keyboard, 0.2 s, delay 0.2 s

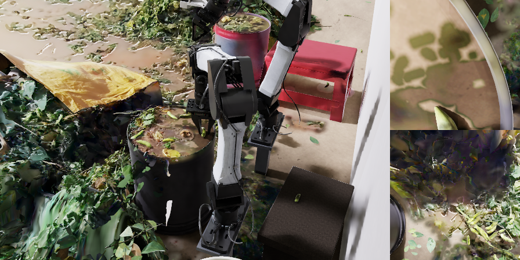R 18 544 1286, -44 88 18, 38 0 93, 95. L 27 716 960, 0 100 -2, 99 -1 -12, 23. Camera 1048, 0 60 80, 100 0 0

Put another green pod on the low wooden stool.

L> x14
